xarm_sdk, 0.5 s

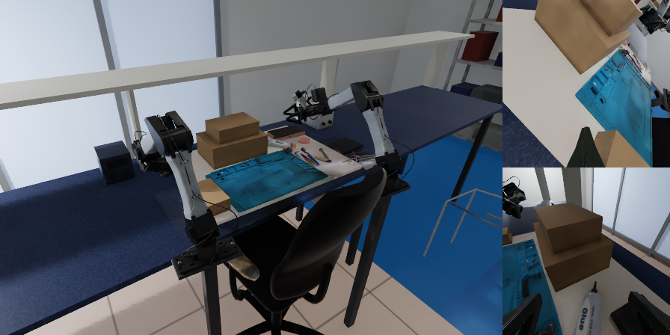R 548 -255 168, 42 88 -21, 90 -43 -1, 91. L 425 333 98, 32 -83 -45, -60 -55 58, 0. Camera -668 604 745, 76 -41 -51, -47 -88 0
right.set_servo_cartesian([548.3, -254.9, 167.6, -176.1, -77.7, 60.8])
right.set_gripper_position(842)
left.set_servo_cartesian([425.3, 332.9, 97.8, 127.8, -42.9, -6.5])
left.set_gripper_position(0)

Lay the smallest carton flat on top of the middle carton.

right.set_servo_cartesian([508.3, -282.7, 180.5, -174.8, -77.2, 59.9])
right.set_gripper_position(845)
left.set_servo_cartesian([349.7, 373.1, 85.2, 130.3, -28.1, -3.4])
